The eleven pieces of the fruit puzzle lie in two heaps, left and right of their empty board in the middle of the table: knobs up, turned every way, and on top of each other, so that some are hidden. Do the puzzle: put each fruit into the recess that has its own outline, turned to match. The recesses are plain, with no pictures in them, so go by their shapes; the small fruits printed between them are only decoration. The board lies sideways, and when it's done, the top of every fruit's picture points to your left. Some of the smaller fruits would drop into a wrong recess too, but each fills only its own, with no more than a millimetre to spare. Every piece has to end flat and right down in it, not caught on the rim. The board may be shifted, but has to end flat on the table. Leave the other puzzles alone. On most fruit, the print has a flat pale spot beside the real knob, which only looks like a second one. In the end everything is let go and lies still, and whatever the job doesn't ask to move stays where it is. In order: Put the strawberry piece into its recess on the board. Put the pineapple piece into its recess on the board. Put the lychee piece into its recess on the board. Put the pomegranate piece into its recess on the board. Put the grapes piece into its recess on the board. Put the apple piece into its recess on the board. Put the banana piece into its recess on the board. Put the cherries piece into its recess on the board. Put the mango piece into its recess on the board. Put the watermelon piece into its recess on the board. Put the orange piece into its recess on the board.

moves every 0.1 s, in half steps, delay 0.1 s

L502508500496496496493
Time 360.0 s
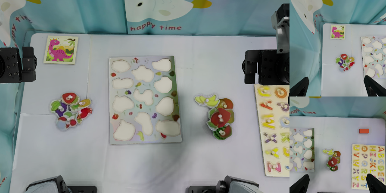C571 R564641317498590545600501503095 L425641319498586550600501502095

L502516502492490495493
L506538503481480490487
L510560505473472484491
L516582505468468483486
L516594503466464483491
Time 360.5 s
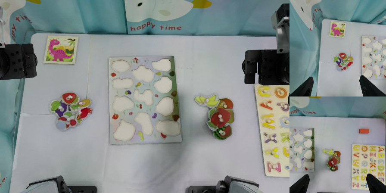C571 R564641317498590545600501503095 L427646321498590544600497509078

L512574501475470488495
L511568507479468490491
L511570511479466492491
L513566509479470494495
L513574509477470494490
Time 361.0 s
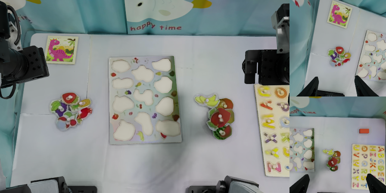C571 R564641317498590545600501503095 L430662321500596526596493527063

L513578509475468494490
L510568505478470496495
L513574507476468496491
L513578507476466498491
L512570503478470498495
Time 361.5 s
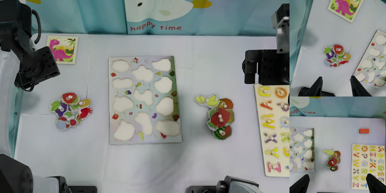C571 R564641317498590545600501503095 L433676324500599512590494542047

L512576501474470500491
L512578501474468500491
L512568499476470502495
L512572497472468502492
L512566495472468504492
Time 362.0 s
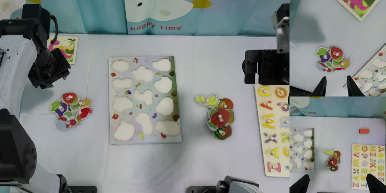C571 R564641317498590545600501503095 L436691326501600499582500557035

L510560495474472504500
L508552495474472504500
L506538495478474506500
L506528495480474506500
L505516492484482505500
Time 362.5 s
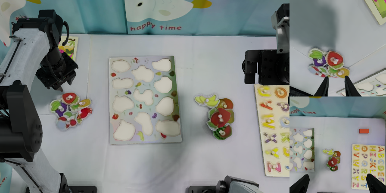C571 R564641317498590545600501503095 L438703327501599485573509568029

L503512488486486505500
L503510486488490503500
L501514484490492503500
L501518484490494503500
L502516482488496503500
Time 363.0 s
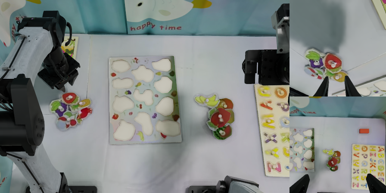C571 R564641317498590545600501503095 L438706328501599483568512572029

L502518476486496503500
L502520474486498503500
L500518474486498501500
L500514474486498501500
L500510476488498503500
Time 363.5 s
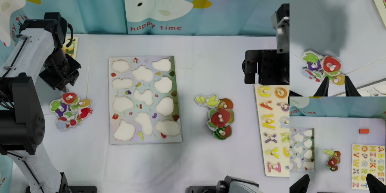C571 R564641317498590545600501503095 L438708328501599483568512573029

L500508474488498503500
L500506474488498501500
L500504476488498501500
L500502478488498501500
L500502480490498503500
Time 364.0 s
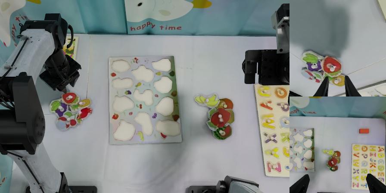C571 R564641317498590545600501503095 L438708327501598482567513573029

L501502484492498503500
L499500490
L498500496
hold
hold
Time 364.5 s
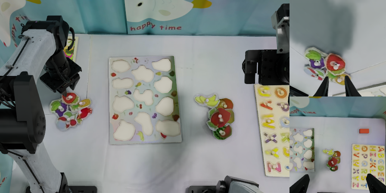C571 R564641317498590545600501503095 L439709325500598478566516573029

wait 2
L498508498500500498500
L496516496
L497524494500500496500
L500526498
L500524504506500495500
L501518508506500495500
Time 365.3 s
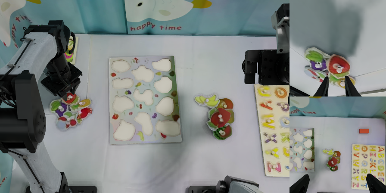C571 R564641317498590545600501503095 L438712322500597475566519572029

L501518510506500495500
L501518512506500495500
L501518508506500495500
L501514508506500495500
L501508510506500495500
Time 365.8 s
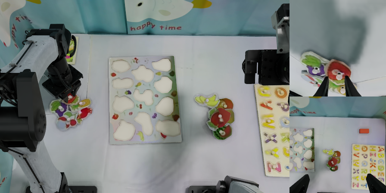C571 R564641317498590545600501503095 L438715322500597475566518573029

L501504512506500495500
L501502510506500495500
L501502510506502495500
L501502508504500496500
L503500508
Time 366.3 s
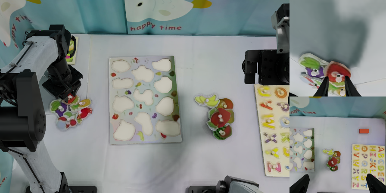C571 R564641317498590545600501503095 L438716322500597477566517573029

L503500506
L502500504
hold
hold
hold
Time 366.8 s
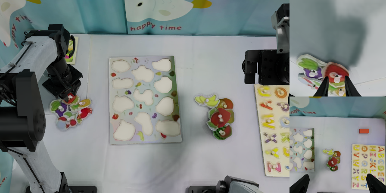C571 R564641317498590545600501503095 L439716323502597477566516573029

L500500502500500500472
L500498502502500500471
L500498502502500500489
L500498502502500500493
L500498502502500500493
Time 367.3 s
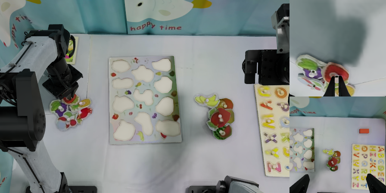C571 R564641317498590545600501503095 L439716323502597477566516573008

L500498502502500500493
L500490502
L500484502
L499464506502502500493
L499446508
L499440508506514501493
L500446500508524501493
L499458492507568491493
L497468492505608484493
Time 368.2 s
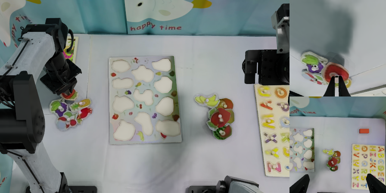C571 R564641317498590545600501503095 L439710325502598480572512569008

L497480492502640480493
L499484492500656476493
L497484492502664474493
L497486494502666474493
L500486496502670472493
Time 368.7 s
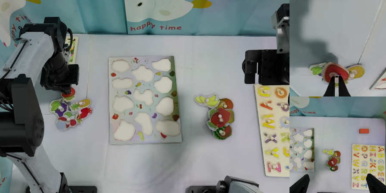C571 R564641317498590545600501503095 L438709324502598481600497495008

L500486496502670472493
L500486496502670472493
L500486496502670472493
L508486503504638480493
L517486511509606489493
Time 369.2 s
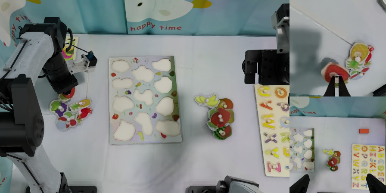C571 R564641317498590545600501503095 L436709324500598480550483415008

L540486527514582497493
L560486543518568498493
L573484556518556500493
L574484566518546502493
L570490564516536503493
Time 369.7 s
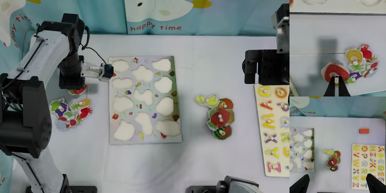C571 R564641317498590545600501503095 L445707330495599488503488401008

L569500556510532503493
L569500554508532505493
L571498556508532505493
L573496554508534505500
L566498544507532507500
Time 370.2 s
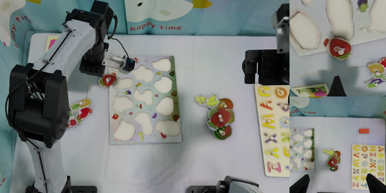C571 R564641317498590545600501503095 L460707343491600499481497402000

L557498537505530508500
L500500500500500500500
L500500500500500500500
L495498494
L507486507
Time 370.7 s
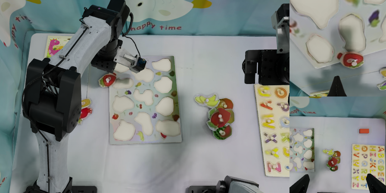C571 R564641317498590545600501503095 L466709347489599501471498404000

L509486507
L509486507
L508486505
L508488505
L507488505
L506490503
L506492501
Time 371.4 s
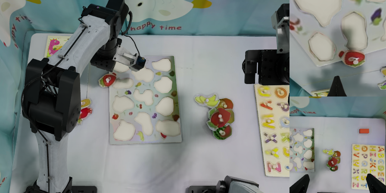C571 R564641317498590545600501503095 L466708348489599502471499404000

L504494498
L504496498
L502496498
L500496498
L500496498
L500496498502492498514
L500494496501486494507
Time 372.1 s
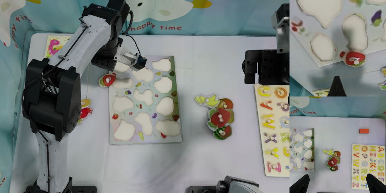C571 R564641317498590545600501503095 L466708349490599503471499404001

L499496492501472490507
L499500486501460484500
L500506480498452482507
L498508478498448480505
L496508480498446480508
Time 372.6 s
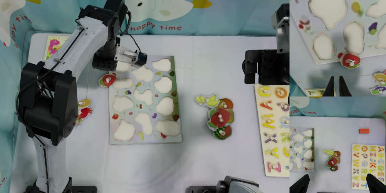C571 R564641317498590545600501503095 L467706346495600502488502401012

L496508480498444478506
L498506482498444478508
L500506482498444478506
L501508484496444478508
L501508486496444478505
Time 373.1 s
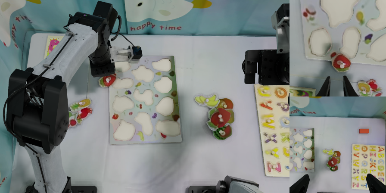C571 R564641317498590545600501503095 L467706341505600501520500402025

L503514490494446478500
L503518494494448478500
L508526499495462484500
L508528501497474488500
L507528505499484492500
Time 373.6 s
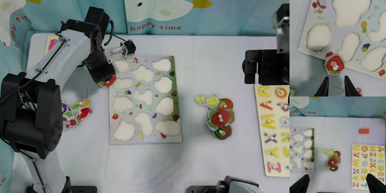C571 R564641317498590545600501503095 L467708338514599501546494411028

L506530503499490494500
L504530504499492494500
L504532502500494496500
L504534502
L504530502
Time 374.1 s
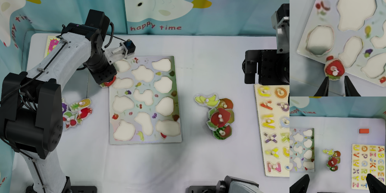C571 R564641317498590545600501503095 L468710338516599502551494414028

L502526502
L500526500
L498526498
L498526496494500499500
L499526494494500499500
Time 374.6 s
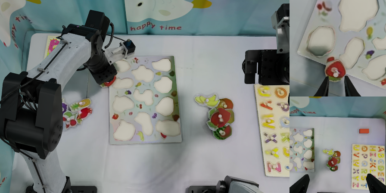C571 R564641317498590545600501503095 L468710339517599503551494414028

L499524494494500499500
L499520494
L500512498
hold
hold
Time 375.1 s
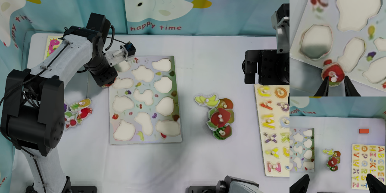C571 R564641317498590545600501503095 L469713338517598501551492414028

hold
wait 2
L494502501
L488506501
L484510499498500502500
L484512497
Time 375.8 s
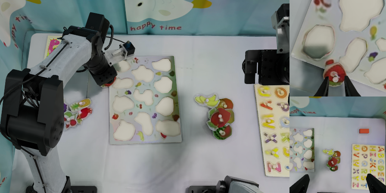C571 R564641317498590545600501503095 L468714339518598502552492415028

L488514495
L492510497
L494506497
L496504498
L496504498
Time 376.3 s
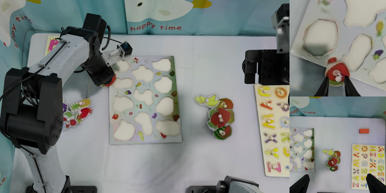C571 R564641317498590545600501503095 L466715338517598501552491415028

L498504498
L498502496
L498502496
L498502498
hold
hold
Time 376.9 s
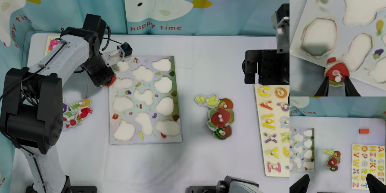C571 R564641317498590545600501503095 L466715338517598500551491415028

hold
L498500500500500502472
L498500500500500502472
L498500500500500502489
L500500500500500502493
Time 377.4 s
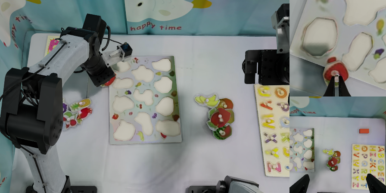C571 R564641317498590545600501503095 L466715338517599501551492415008

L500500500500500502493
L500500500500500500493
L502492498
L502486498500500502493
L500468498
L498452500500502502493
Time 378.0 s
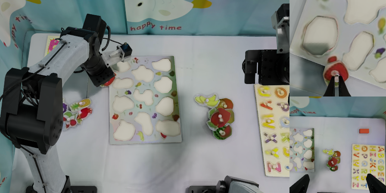C571 R564641317498590545600501503095 L465715338516599500551492415008

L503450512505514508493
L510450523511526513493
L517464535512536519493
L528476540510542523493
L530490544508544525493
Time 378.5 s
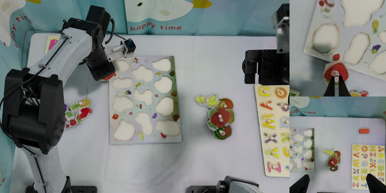C571 R564641317498590545600501503095 L466709342509600503542498409009

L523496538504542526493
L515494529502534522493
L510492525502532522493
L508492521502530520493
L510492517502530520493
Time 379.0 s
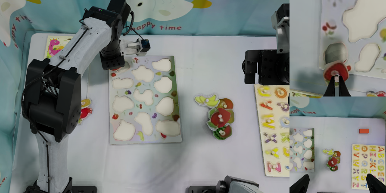C571 R564641317498590545600501503095 L471709350497600505520506402009

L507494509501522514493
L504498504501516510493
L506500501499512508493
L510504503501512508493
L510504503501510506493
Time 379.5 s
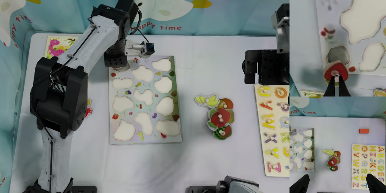C571 R564641317498590545600501503095 L472710352490599506507507401008

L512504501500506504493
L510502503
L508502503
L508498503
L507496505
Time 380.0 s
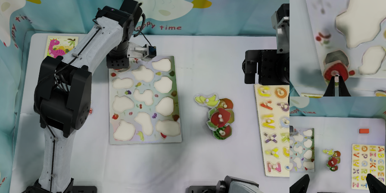C571 R564641317498590545600501503095 L473712351489599505504506400008

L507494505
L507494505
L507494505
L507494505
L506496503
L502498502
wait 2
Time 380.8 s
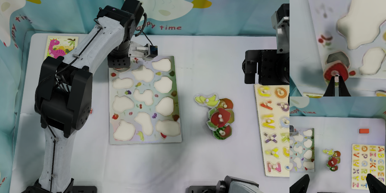C571 R564641317498590545600501503095 L474711352489599506504507400008

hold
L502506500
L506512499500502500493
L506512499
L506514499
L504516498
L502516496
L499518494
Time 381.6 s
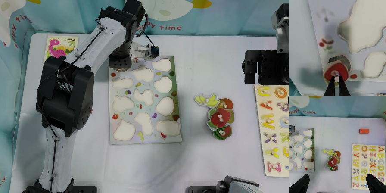C571 R564641317498590545600501503095 L475712353489599507503508400008

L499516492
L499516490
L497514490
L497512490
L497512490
